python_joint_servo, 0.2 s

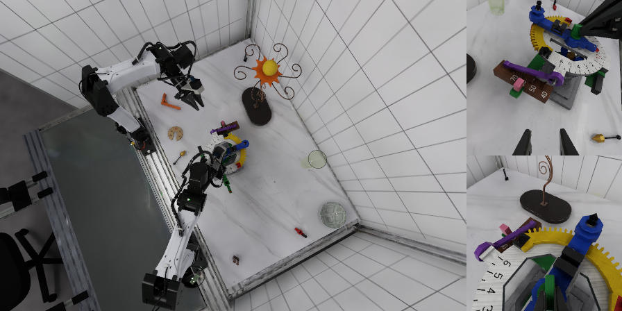R joints 50 83 56 -3 16 10, 319 -1 196, 74 46 -49, 52 -85 -2, 8. L joints 13 93 77 -71 60 70, 323 227 208, 21 -83 -51, -90 -37 24, 25. Camera 297 -149 976, 8 16 -98, 89 -45 0
right.servo_j([0.868, 1.443, 0.983, -0.048, 0.272, 0.177])
right.gripper.move(0.008)
left.servo_j([0.222, 1.630, 1.348, -1.239, 1.039, 1.230])
left.gripper.move(0.025)

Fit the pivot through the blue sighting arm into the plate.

right.servo_j([0.762, 1.391, 0.960, 0.009, -0.085, -0.049])
right.gripper.move(0.000)
left.gripper.move(0.024)
